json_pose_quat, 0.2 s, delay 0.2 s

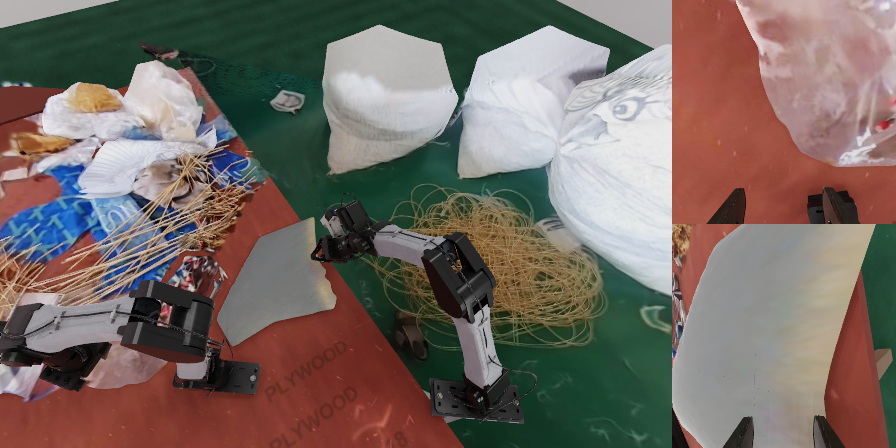R 331 99 50, 3 69 -73, 35 -69 -64, 37. L -26 540 139, -3 12 -99, 97 -23 -5, 49. Camera -147 28 940, 56 3 -83, 8 -100 2
{"right": {"position": [0.331, 0.099, 0.050], "rotation": [0.362, -0.915, -0.162, -0.079], "gripper": 0.037}, "left": {"position": [-0.026, 0.540, 0.139], "rotation": [0.054, -0.785, -0.617, -0.026], "gripper": 0.049}}

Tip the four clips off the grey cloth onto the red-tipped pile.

{"right": {"position": [0.329, 0.093, 0.044], "rotation": [0.361, -0.917, -0.157, -0.067]}, "left": {"rotation": [0.053, -0.785, -0.616, -0.025], "gripper": 0.050}}
